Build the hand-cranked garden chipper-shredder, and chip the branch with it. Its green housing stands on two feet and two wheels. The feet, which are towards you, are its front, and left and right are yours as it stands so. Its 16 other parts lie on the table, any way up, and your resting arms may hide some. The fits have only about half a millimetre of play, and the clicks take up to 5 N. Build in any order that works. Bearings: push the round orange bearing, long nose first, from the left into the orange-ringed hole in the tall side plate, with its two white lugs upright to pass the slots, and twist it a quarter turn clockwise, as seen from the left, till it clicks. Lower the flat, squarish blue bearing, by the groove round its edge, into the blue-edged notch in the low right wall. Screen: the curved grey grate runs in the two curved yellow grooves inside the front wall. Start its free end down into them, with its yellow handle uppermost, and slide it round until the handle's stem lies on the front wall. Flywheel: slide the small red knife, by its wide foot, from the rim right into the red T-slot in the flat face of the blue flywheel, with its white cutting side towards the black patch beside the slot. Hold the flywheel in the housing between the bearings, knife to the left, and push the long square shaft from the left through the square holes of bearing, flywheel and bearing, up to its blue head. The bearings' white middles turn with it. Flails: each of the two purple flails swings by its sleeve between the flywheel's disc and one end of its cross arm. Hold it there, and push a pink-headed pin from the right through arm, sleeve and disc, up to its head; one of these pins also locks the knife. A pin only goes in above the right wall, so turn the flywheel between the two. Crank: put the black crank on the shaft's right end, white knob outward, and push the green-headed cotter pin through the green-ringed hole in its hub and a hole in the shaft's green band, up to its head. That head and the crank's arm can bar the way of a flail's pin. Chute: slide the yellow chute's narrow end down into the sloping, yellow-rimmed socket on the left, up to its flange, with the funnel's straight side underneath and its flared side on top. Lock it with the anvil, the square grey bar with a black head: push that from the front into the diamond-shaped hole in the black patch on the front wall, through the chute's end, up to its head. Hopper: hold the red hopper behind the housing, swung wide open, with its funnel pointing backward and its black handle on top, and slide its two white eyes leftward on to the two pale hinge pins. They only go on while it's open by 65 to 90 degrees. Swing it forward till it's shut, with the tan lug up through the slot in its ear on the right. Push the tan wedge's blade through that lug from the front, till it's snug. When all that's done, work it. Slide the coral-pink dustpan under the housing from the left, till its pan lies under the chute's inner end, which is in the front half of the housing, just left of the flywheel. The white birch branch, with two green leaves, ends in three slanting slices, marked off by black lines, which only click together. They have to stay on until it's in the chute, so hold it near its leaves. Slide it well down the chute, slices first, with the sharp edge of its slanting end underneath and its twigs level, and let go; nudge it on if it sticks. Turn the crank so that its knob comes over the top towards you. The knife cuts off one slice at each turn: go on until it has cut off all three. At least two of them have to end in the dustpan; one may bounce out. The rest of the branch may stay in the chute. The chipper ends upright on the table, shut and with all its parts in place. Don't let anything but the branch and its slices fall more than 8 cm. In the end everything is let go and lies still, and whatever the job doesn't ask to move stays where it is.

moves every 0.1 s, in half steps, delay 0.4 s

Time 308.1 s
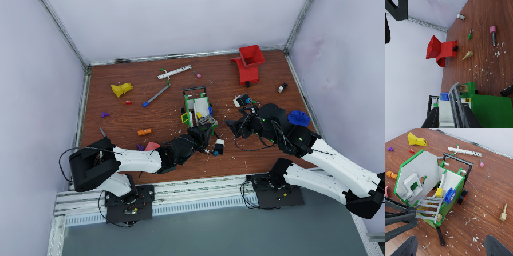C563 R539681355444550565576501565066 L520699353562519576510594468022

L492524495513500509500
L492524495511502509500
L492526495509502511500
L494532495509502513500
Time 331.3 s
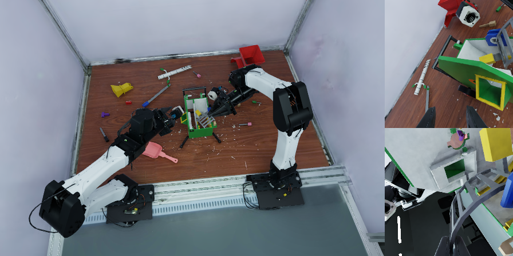C563 R517689362417530453542589481004 L483689367550538578552558438030

R497462514513500507497
R497474510511500507497
R499486506510500505497
R499490508510500505497
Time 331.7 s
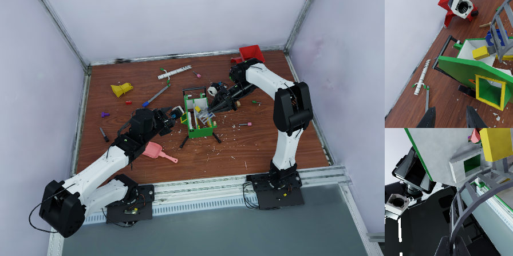C563 R516683363417529453542589482004 L483689367550538578552558438030

R499490508510500505497
R499490508510500505497
R499490508510500505497
R499492508508500503497
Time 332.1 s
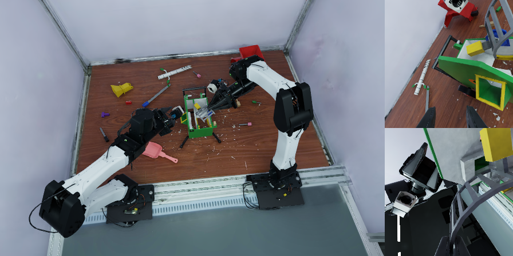C563 R516681363417529453541590483004 L483689367550538578552558438030

R499496506
R500500504
hold
hold
R497488508508500503497 L494472497494506497500
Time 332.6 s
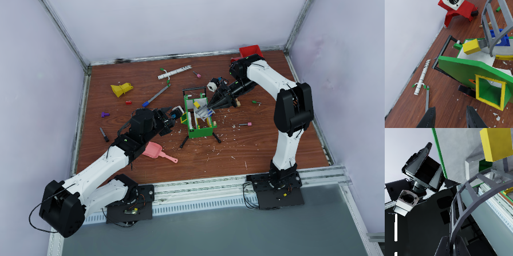C563 R516679363416529454539591486004 L483689367550538578552558438030

R495474514514500505497 L488444495487512493500
R497470508517500508497 L483418490483516490500
R500474500516498505497 L484412478481522490500
R503480492512498505497 L487428465477526492500
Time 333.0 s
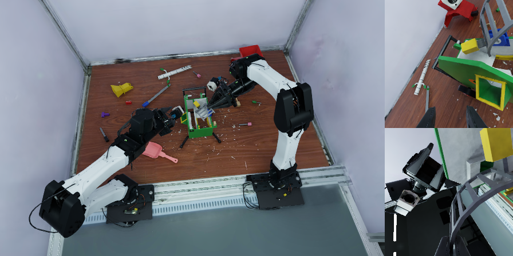C563 R516679364416529454539591487004 L482689368550539578552558437030

R503488494508498503497 L495470463476524498500
R500490496512498503497 L495476461474524498500
R498488496518496506497 L493474461472524497500
R496484496525496508497 L485450467472524495500
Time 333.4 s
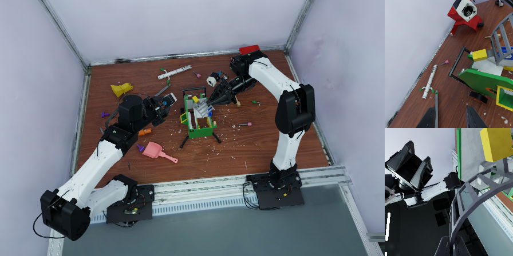C563 R515675364415530456536593495004 L478673370554537576554554436030

R498488498520496506497 L493464467478522496500
R496492498523496508497 L497466464476524494500
R492498499525494508497 L497468462470526493500
R490498499531494509497 L491450465471526491500
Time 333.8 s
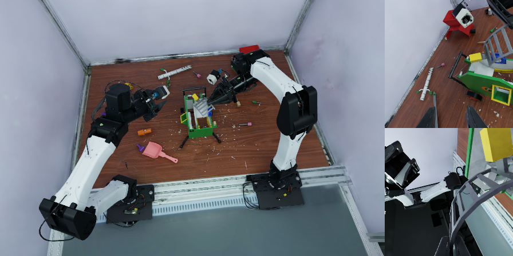C563 R516672364415530458532595502004 L474661368560541569551547428030

R486498497537492511497 L501438466469530487500
R486500495543492514497 L513444463463534485500
R482506496547490514497 L541474470459536482500
R482510500549490516497 L558504477457536482500
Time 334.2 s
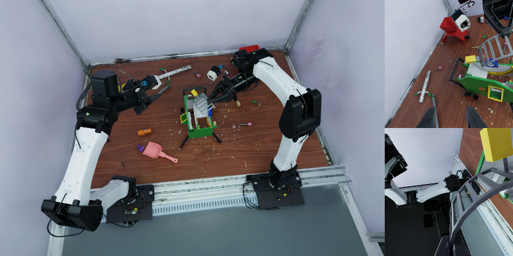C563 R515669364414531460527595515004 L471650368566543562547540422030

R478512504551490517497 L568532482463530485500
R478514504551490517497 L569536490473522488500
R481514506539494512497 L547524488483512490500
R481514506539494512497 L527514490489506493500
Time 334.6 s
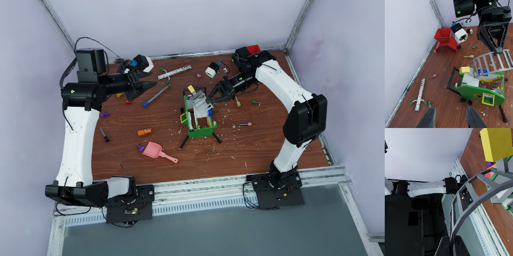C563 R513667362412531463517592536004 L473641368575545549539529413030

R479516508543494512497 L511508493490502495500
R475518506549494514497 L509508493492502495500
R473516506553494519497 L507510491492504497500
R473514508554494521497 L507510491492504497500
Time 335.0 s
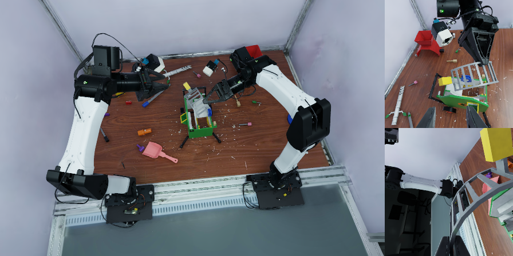C563 R511666361411530465507584554003 L481645368580546538533520408030

R471510511556494521497 L507508491492504497500
R471508513556494521497 L507508491492504497500
R471508511556494523497 L505506490494504497500
R473506512556496523497 L503504492
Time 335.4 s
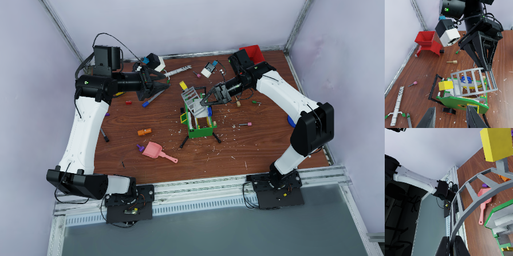C563 R509668359410528467497571570003 L481645368580545539533520408030

R473504512554498523497 L500504496
R477502514545500518497
R477500514543500518497
R477500514542500520497
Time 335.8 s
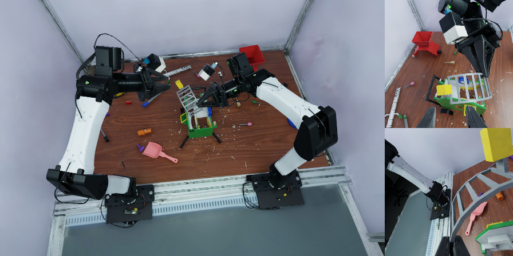C563 R505668358409525468485552584003 L482645367582545536532517407030

R479504510539502518497
R481502510535502515497
R485500513527504510497
R489500515519504508497
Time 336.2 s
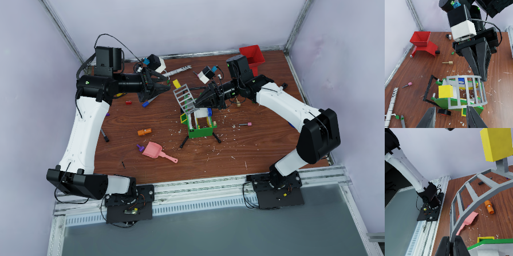C563 R503667358407522470478533592003 L482645367582545535532516406030

R491506513512506503497
R493510511506506501497
R493512509504506498497
R493512509504506498497
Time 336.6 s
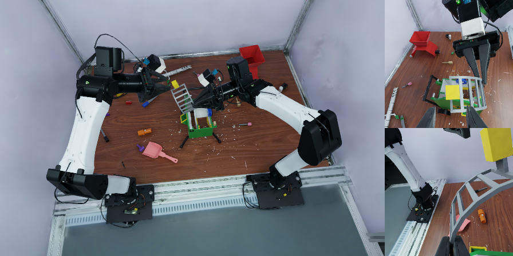C563 R501667358406519471475520595003 L482646367582545535532516406030

R495512510502506498497
R495508508
R497504506
hold
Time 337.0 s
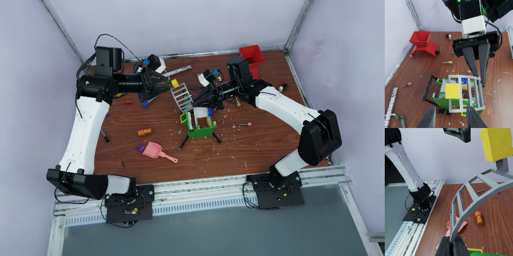C563 R501667359406519472476517595003 L482646367582545535532516406030

hold
hold
hold
hold
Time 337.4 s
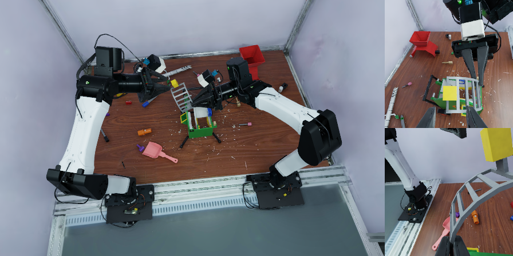C563 R500668360405520475478515596003 L482646367582545535532516406030

L511506507
L521510512502500500500
L525512516
L522508520
